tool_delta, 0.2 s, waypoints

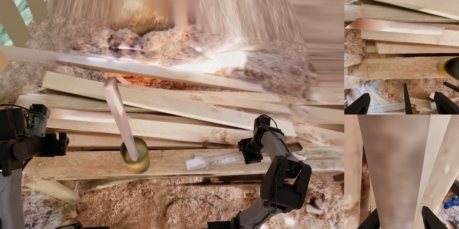R 388 950 313, -1 100 -2, 20 -2 -98, 58. L -346 665 257, -1 87 49, 100 0 2, 92. Camera 979, 5 88 48, 100 -6 0

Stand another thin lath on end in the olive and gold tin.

R501496496501500500501 L500500500500500500501
